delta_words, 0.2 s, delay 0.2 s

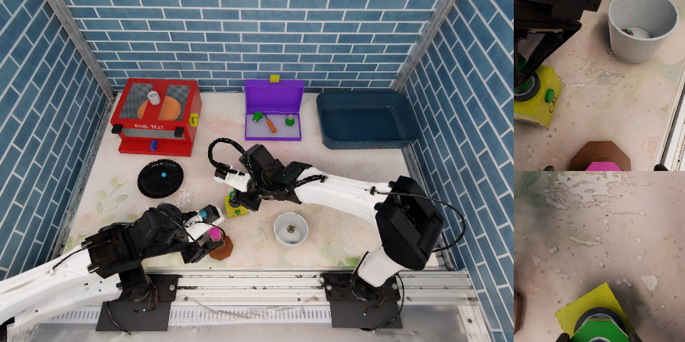R -53 725 352, -59 79 18, 29 0 96, 33. L -103 696 228, 68 65 34, 44 0 -90, 57. Camera 833, 1 86 51, 100 -1 0

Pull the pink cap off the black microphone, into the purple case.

R right 0 close 33 L right 0 tipaway 0 close 40
